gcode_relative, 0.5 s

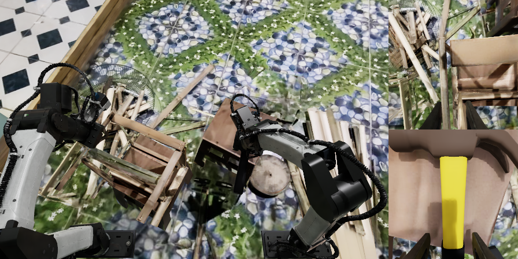R 333 -182 281, 26 -8 -96, -25 -97 1, 51. L 304 298 458, 35 -20 -92, -46 -89 2, 29. Camera -13 3 1115, 45 1 -89, 0 -100 -1

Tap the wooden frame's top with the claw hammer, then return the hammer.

T1 G91 G1 X-0.6 Y0.7 Z-5.5 A0.0 B0.0 C0.0 S50.3
T2 G91 G1 X1.7 Y-1.4 Z-5.5 A-0.1 B0.2 C0.0 S27.8
